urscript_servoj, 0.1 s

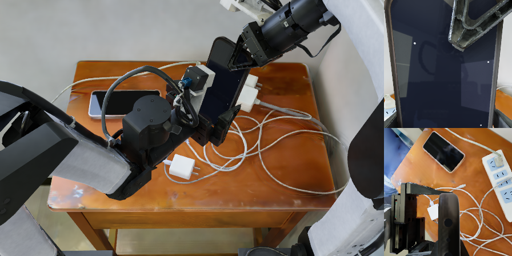R joints 7 95 93 -76 -33 -29, 322 -101 228, 11 57 -82, 66 -66 -37, 15. L joints -45 95 26 63 0 -2, 305 -71 153, 71 -70 -11, -70 -71 3, 91. Camera -114 -1 699, 54 -3 -84, -2 -100 3
servoj([0.1147, 1.6664, 1.6273, -1.3323, -0.5703, -0.5109]) # right
rq_move(214) # right
servoj([-0.7784, 1.6602, 0.4502, 1.0960, 0.0084, -0.0306]) # left
rq_move(2) # left

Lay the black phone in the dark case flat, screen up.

rq_move(255) # right
servoj([-0.7784, 1.6608, 0.4505, 1.0960, 0.0067, -0.0337]) # left
rq_move(3) # left
